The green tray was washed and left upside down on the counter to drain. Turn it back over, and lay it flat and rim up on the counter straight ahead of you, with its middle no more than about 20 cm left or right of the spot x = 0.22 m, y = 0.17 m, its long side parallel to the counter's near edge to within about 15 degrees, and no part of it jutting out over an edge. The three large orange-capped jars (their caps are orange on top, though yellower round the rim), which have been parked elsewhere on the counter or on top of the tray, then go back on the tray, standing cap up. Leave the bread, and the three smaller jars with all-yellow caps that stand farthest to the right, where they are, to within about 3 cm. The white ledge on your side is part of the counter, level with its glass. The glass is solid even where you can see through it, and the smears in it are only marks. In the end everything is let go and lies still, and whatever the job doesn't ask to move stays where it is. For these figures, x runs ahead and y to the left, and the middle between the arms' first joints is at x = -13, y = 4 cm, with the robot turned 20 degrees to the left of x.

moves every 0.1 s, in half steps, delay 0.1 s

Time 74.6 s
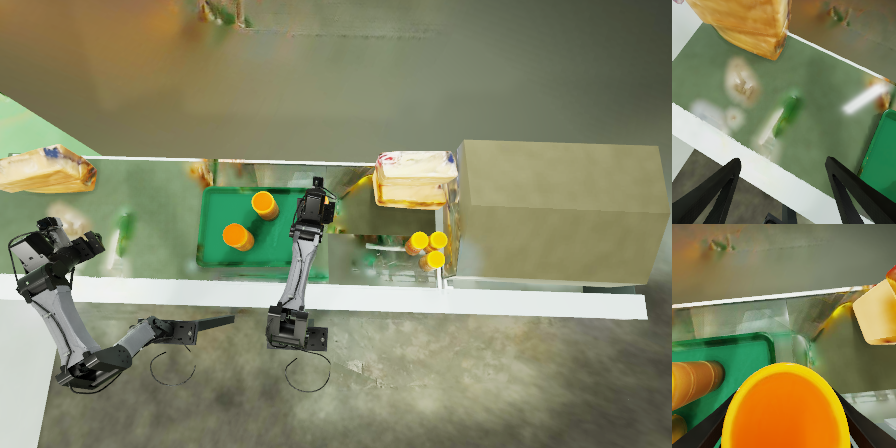C578 R485780327506581559599501490072 L313759292475583549589500545092

R377422435531468498490
R378426433530470499490
R388446440530474501490
R402466443527478502490
R442496468524488503490
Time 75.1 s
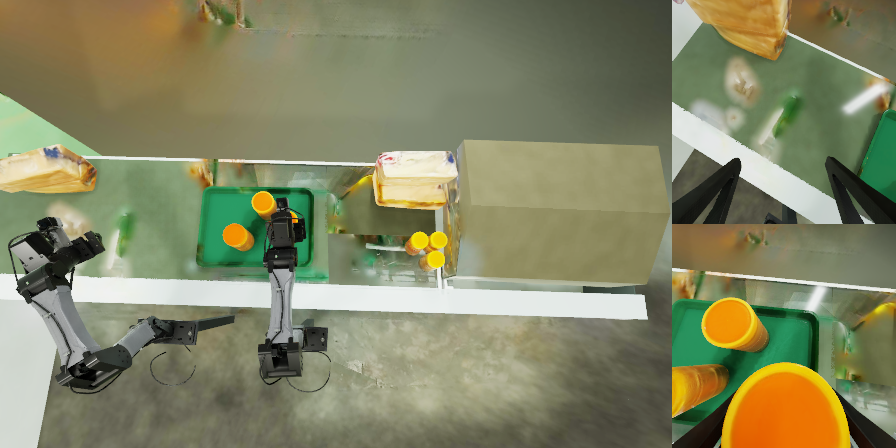C578 R461779311492579561599501512072 L313759292475583549589500545092

R475514492524498503490
R495512513529504503490
R500498526532504502490
R497482533533504503490
R496474537533502505490
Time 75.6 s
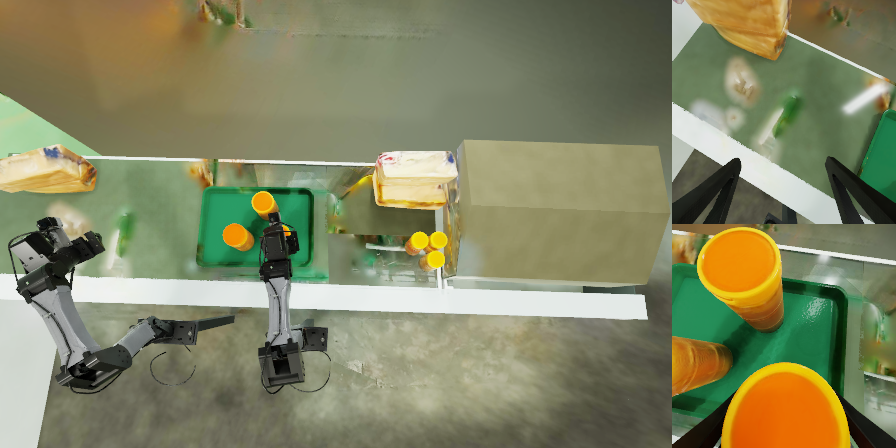C578 R455792304490581558599501517072 L313759292475583549589500545092

R497478533531502504490
R497484529526502504490
R495492522522502505490
R496502516516502502490
R498510510512502503490
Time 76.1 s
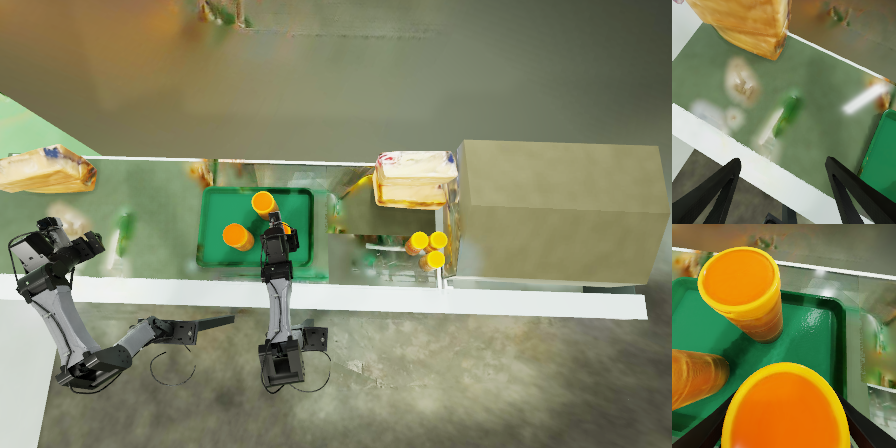C578 R455793308489575565599500516072 L313759292475583549589500545092

R498518504510502502490
R501518498506502502490
R499518493
R500518489
R501518487
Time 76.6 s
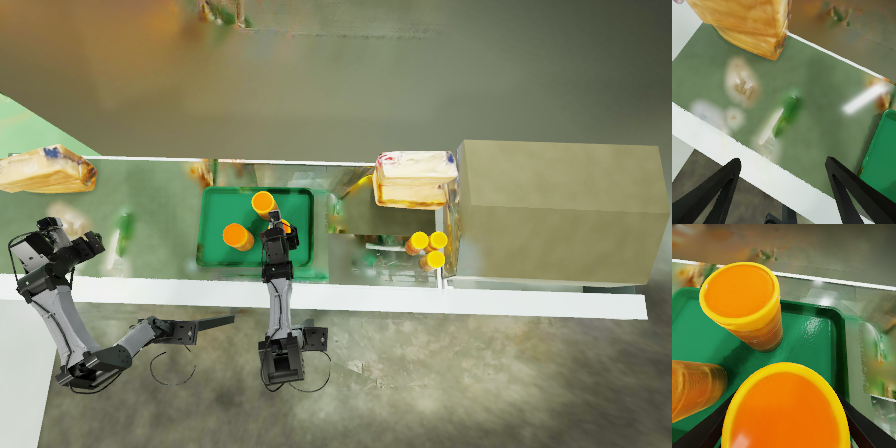C578 R455793310488571570599500516072 L313759292475583549589500545092

R500518485
R500518485
R500516485
R500518485
R500518485
R500518485
R500518485
R500518485
R500518485
R502518484
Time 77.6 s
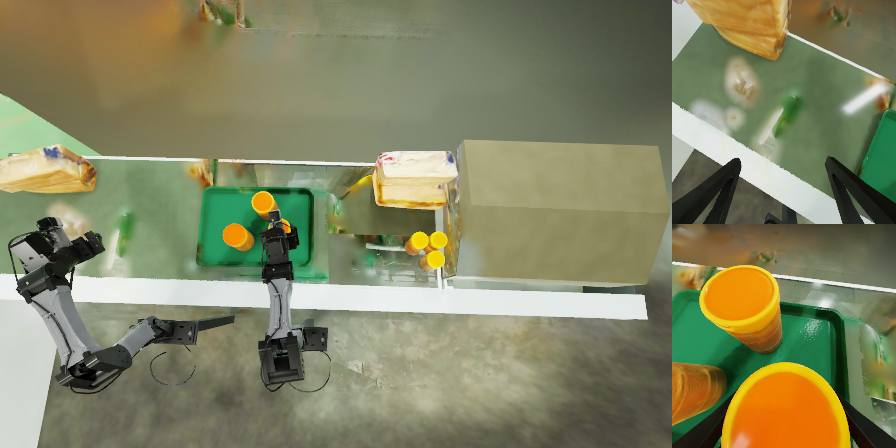C578 R455793311488569571599500516072 L313759292475583549589500545092

R501518481494500500520
R501518481494500500520
R501518481494500500517
R500506489
R499500493
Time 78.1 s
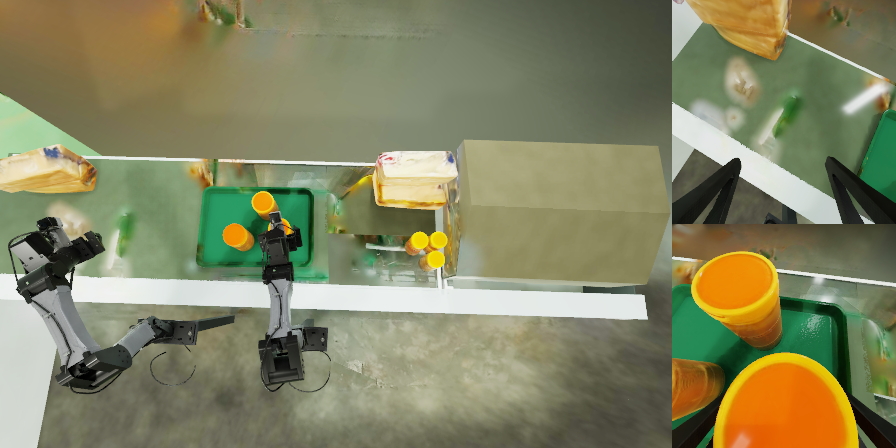C578 R455795310489571570599500516091 L313759292475583549589500545092

R499502493
R501480481
R505458472
R506424453
R509388441
R507368434
R510368427
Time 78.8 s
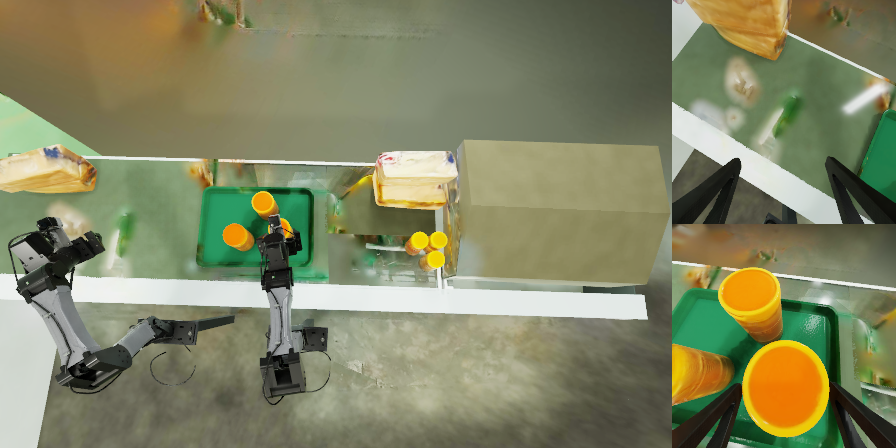C578 R456785305488570571599500516091 L313759292475583549589500545092

R514398402490500498500
R516422381486500498500
R519444363486500498500
R521454357487500499500
R519464374487500499500
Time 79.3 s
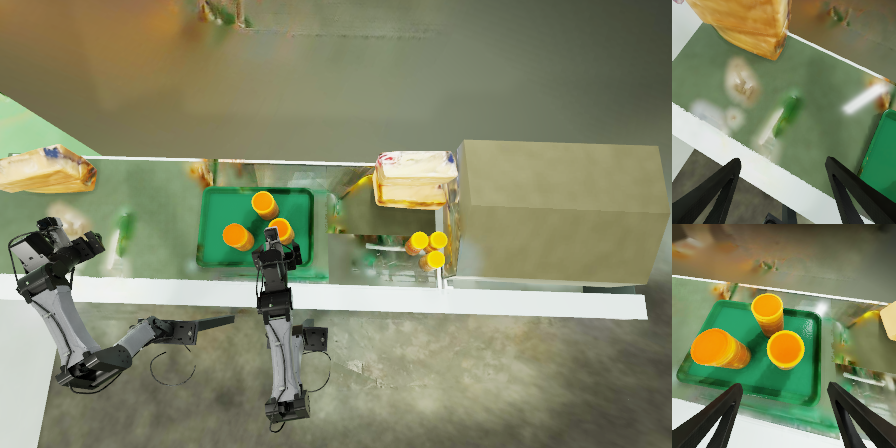C578 R458764290488568573599500516091 L313759292475583549589500545092

R516472392487500499500
R510486427490500498500
R507496451490500498500
R505498467494500500500
R503492476
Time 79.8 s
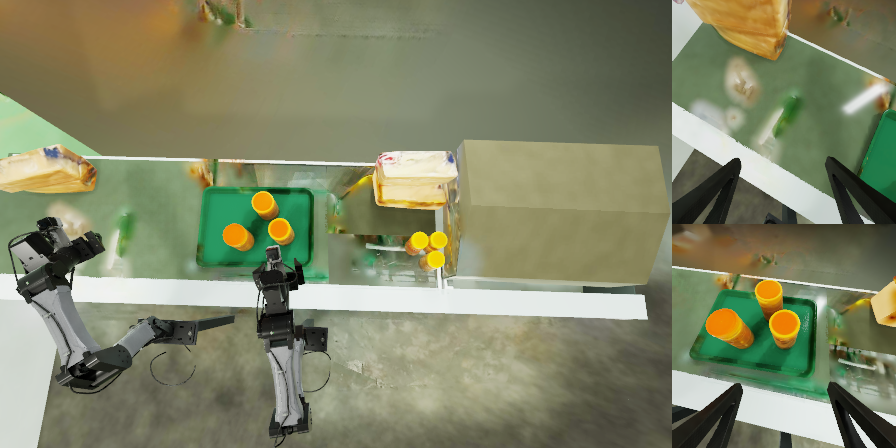C578 R460761277489570570599500515091 L313759292475583549589500545092

R503488477
R502488479
R502488479
R504488480
R501488481
R501488481
R503488482
R501486481
R501486481
R501486481
R501486481
R501486481
R502488484
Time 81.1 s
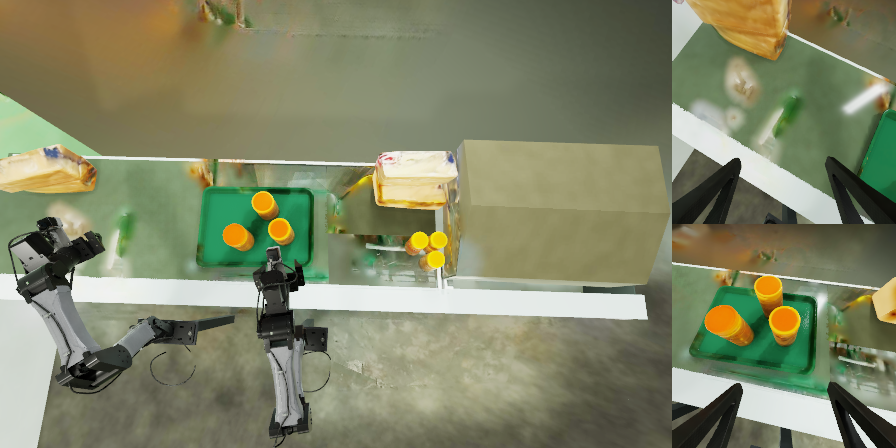C578 R460761276489572569599500515091 L313759292475583549589500545092

R501490487
R501494492
R500494494
R500494494
R500492494
R500492494
R500492494
R500492494
R500492496
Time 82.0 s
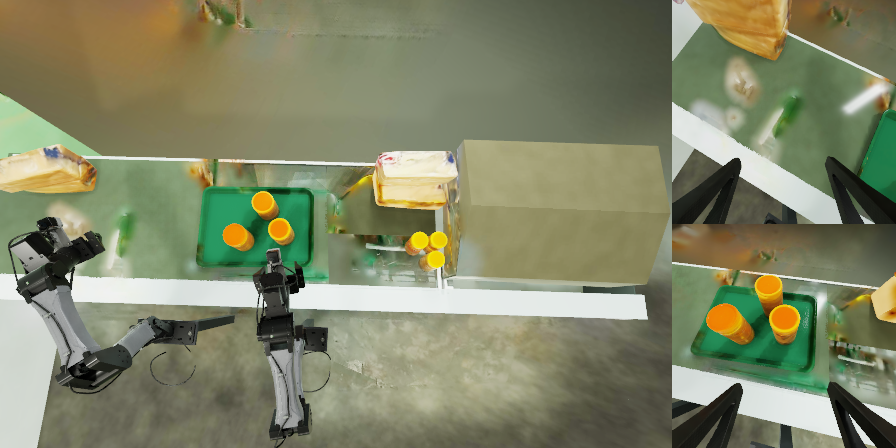C578 R460760275489572569599500515091 L313759292475583549589500545092

R502494496
R502496496
R502496496
R502496496
R502496496
R502496496
R502496496
R499496497
hold
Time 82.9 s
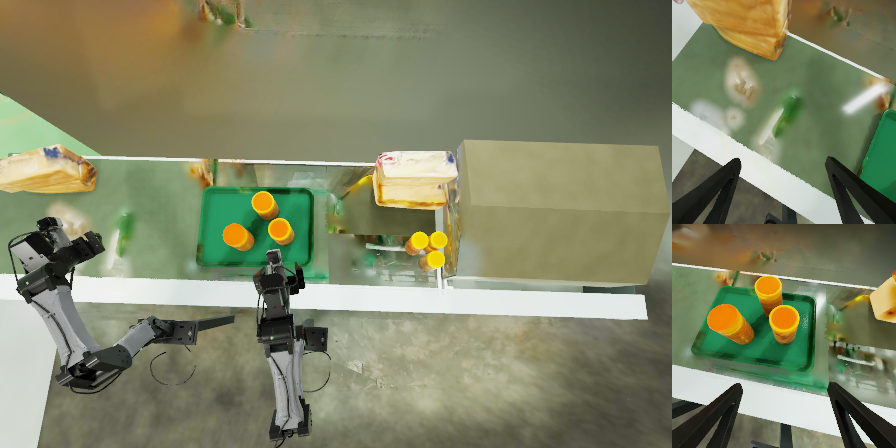C578 R460760274489571569599500515091 L313759292475583549589500545092

done
